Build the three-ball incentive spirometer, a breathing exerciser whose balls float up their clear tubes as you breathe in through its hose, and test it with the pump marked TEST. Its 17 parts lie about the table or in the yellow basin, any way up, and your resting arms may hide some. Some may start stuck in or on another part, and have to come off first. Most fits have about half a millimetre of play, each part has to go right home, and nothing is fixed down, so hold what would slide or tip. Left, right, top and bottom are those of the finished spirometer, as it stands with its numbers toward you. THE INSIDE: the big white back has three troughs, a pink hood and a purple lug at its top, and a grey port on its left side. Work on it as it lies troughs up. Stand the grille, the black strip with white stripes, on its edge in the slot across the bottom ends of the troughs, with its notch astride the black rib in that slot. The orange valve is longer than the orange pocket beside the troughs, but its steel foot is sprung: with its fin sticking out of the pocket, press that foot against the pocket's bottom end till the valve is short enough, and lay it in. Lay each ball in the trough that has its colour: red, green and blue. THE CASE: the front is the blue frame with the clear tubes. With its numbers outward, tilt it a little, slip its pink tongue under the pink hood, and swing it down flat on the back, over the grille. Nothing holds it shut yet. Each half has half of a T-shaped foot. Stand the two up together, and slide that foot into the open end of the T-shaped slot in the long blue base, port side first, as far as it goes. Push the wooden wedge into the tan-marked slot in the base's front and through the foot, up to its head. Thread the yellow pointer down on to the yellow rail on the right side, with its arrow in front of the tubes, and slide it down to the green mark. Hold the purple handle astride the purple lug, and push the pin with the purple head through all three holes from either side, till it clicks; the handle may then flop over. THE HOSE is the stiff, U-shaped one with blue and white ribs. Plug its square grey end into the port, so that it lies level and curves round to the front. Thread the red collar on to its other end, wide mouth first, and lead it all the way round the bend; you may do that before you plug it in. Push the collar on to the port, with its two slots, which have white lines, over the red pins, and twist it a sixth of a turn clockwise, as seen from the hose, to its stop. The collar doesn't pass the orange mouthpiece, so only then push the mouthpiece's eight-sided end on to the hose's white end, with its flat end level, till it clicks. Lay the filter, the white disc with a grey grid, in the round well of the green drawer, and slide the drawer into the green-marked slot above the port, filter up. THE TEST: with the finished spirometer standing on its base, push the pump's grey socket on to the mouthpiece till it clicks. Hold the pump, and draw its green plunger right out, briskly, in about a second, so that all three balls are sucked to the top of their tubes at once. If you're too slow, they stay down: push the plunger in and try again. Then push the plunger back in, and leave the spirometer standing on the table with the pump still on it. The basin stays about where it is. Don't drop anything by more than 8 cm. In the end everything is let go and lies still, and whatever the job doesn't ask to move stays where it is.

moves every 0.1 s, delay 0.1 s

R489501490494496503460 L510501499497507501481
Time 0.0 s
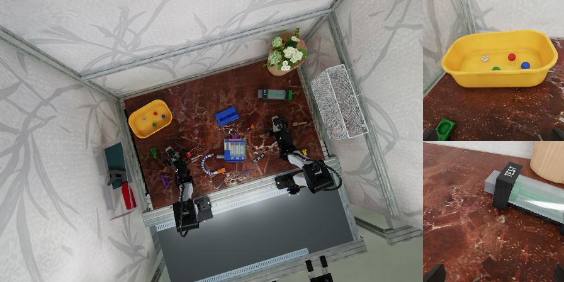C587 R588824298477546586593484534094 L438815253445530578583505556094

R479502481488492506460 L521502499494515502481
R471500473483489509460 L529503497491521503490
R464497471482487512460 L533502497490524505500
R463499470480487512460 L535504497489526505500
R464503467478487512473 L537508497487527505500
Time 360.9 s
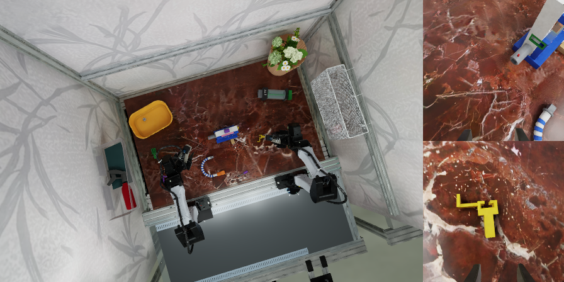C587 R589832270455586523512481597031 L470809247543567561588485454035

R493497495490489521500
R492496493489488523500
R493496495490490520500
R492495493493493516500
R490493490497495513500
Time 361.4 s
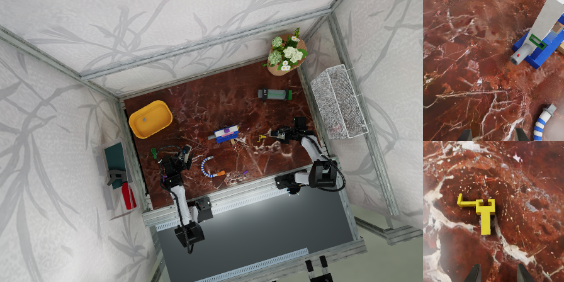C587 R591832271441580509506494600031 L470809247543567561588485454035

R491494491497497511500
R493495494498498510500
R494496495498498509500
R494497496498499508500
R495498496498499506500
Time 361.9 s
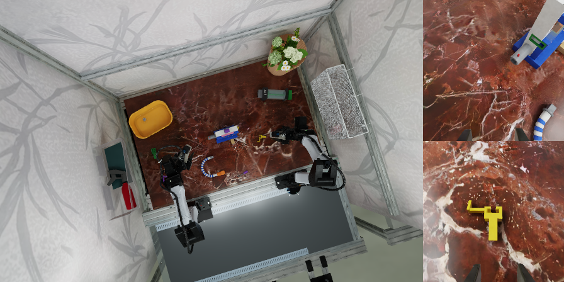C587 R590831270435576506503495600031 L470809247543567561588485454035

R496499497499500504500
R498500498
hold
R500502499
R501503499
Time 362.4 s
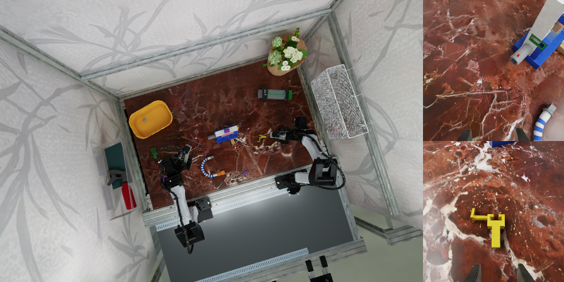C587 R588829269432573505503496600031 L470809247543567561588485454035

R501502499
R501502500
hold
hold
hold
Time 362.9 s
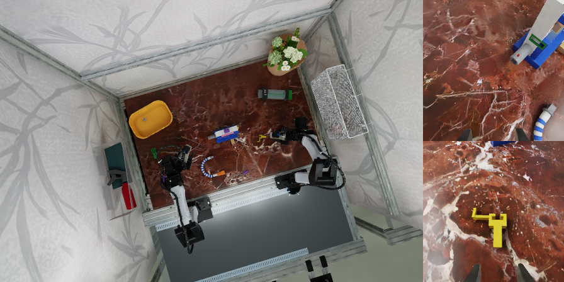C587 R588830269432573505503496600031 L470809247543567561588485454035

hold
R493507500
R487513499
R487513499
R486512501
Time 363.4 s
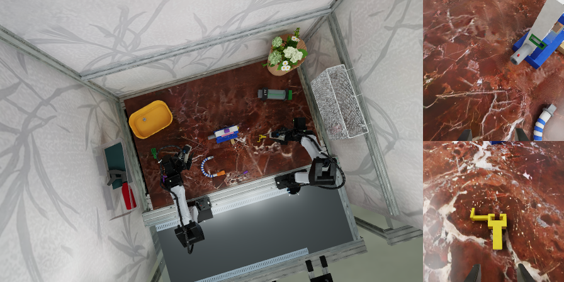C587 R587832268432573505504497600031 L470809247543567561588485454035

R488509505
R488510504
R491507503
R492506503
R493506504
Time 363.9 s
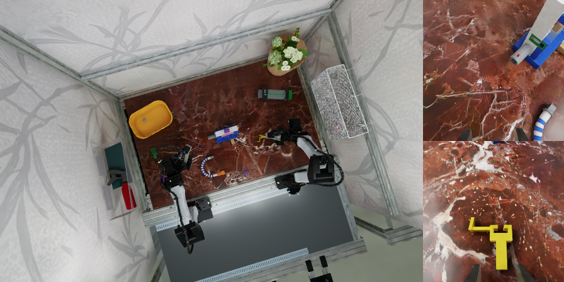C587 R583836268431572505504498600031 L470809247543567561588485454035

R493507502
R493507501
R492507501
R492507502
R494505502
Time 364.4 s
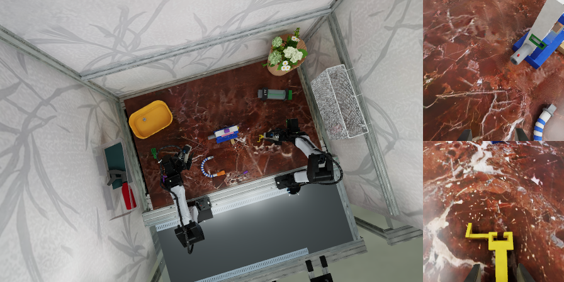C587 R581838268431572504504498600031 L470809247543567561588485454035

R497503502
R498502502
R498502501
R498502501
hold
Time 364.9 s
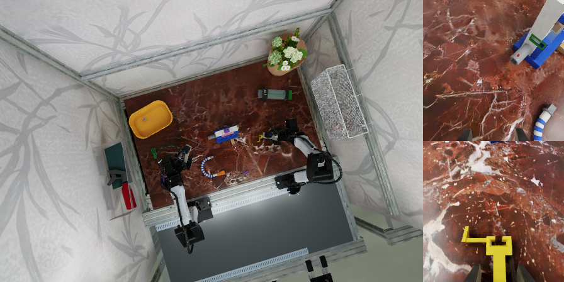C587 R580839269431573505505497600031 L470809247543567561588485454035

hold
hold
hold
R500499500499500501475
R500499500499500501475
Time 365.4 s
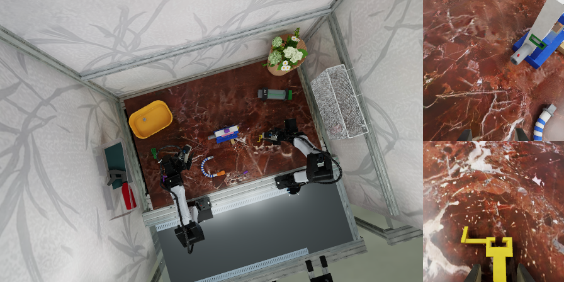C587 R580839269432573505504497600025 L470809247543567561588485454035

R500499500500500501488
hold
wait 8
R499487500
R499476499
R498463501
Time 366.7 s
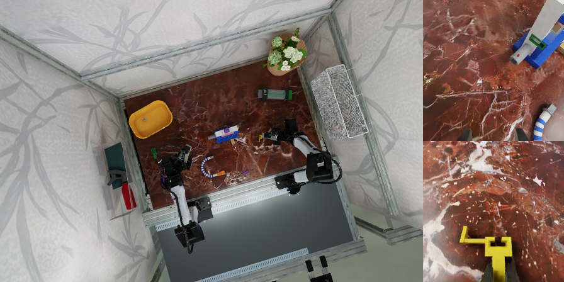C587 R580839268432573504504498600009 L470809247543567561588485454035

R496453505502499500500
R488444507503497500500
R480441505503494499500
R471440503503492499500
R468441504504492498500
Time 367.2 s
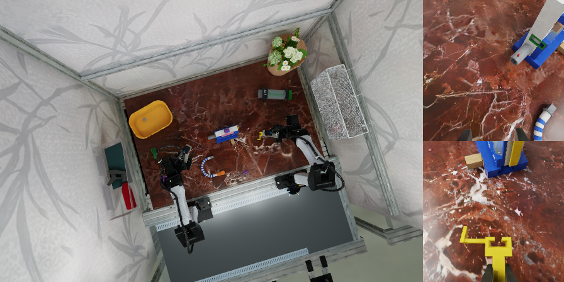C587 R575821272431572505499492600009 L470809247543567561588485454035

R466445505504491497500
R464448507505491496500
R460456511506490495500
R457467513506490494500
R462486512505491493500
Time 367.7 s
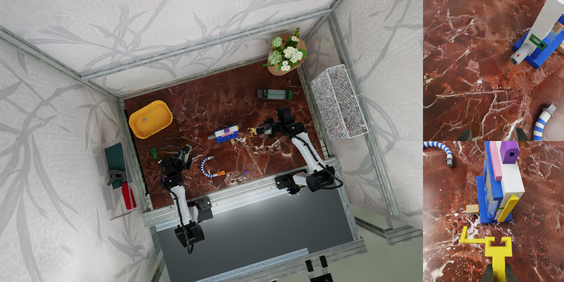C587 R557798276429571500482482597009 L470809247543567561588485454035

R470498510505493494500
R479504509505495494500
R483504510506496495500
R485501511507497496500
R490503509506498497500
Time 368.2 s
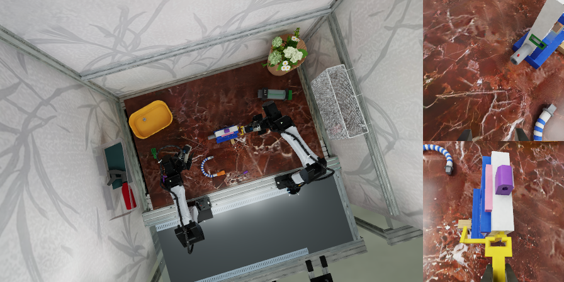C587 R545797278433574495471480594010 L470809247543567561588485454035

R495506508505499498500
R498507508505500498500
R498508508505500499500
R498510507505500498500
R498514506504500498500
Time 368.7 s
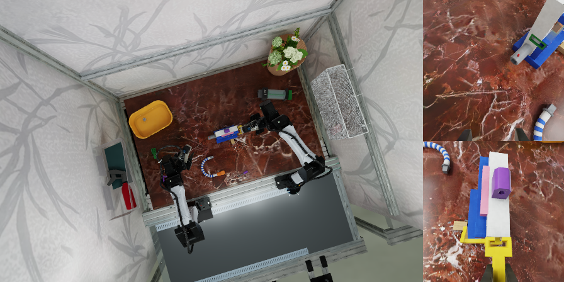C587 R544798279433574495470479593010 L470809247543567561588485454035

R498512506504500498500
R499509505504500498500
R499506505504500498500
R499505504504500498500
R499505504503500498500
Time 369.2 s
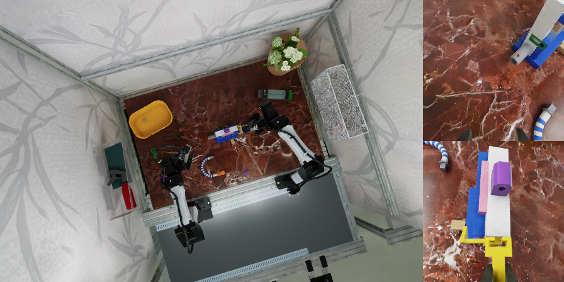C587 R543800280433574495469478593010 L470809247543567561588485454035

R500505504503500498500
R500504503503500498500
R500503502
R500502501
hold
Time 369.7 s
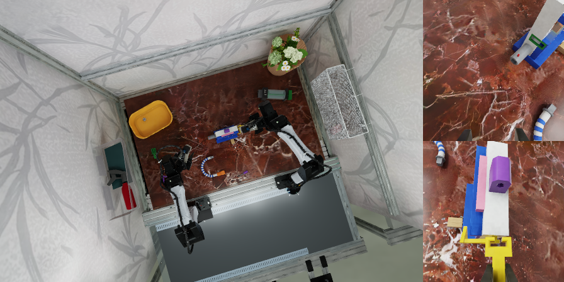C587 R543801281434575497469476592010 L470809247543567561588485454035

hold
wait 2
R500502498499501499500
R500504496499502498500
R500504496499502498500
R500502497
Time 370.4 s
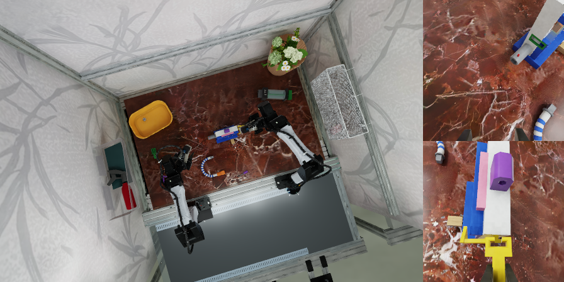C587 R543803280435576498468476592010 L470809247543567561588485454035

R500497500
R500496501
R500495500
R500495500
R500496500
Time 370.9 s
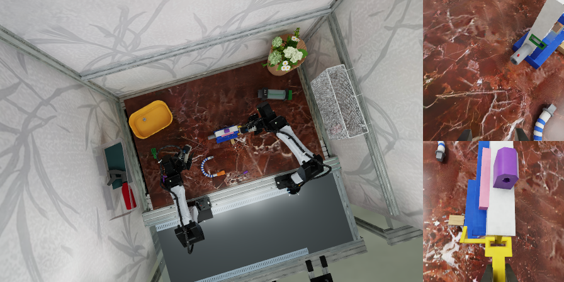C587 R543804280436577498469477592010 L470809247543567561588485454035

R500495500
R500496500
R500496500
R500496500
R500496500
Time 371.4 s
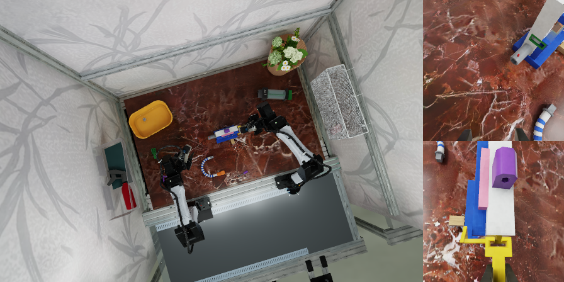C587 R543804280436577498470478593010 L470809247543567561588485454035

R500496500
R500496500
R500497500
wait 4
R500501500
R500502500
R500504500
R500505500
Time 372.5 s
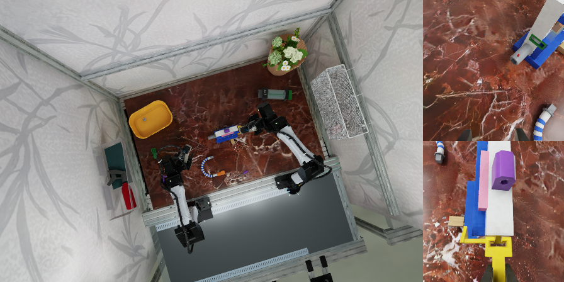C587 R543803280436577498470477592010 L470809247543567561588485454035

R500506500
R500507499
R500507499
R500507499
R500507499
